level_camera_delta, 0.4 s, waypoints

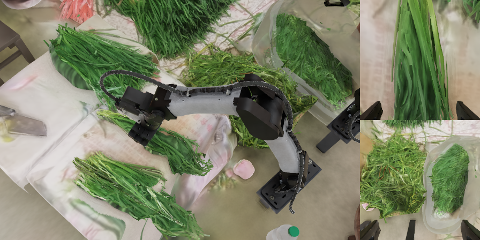R 464 633 736, -28 89 36, 76 -2 65, 93. L -115 888 422, -30 94 16, 48 0 88, 87. Camera 941, 0 89 46, 100 0 0

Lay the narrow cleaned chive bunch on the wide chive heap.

R500500500 L497533502499499498501
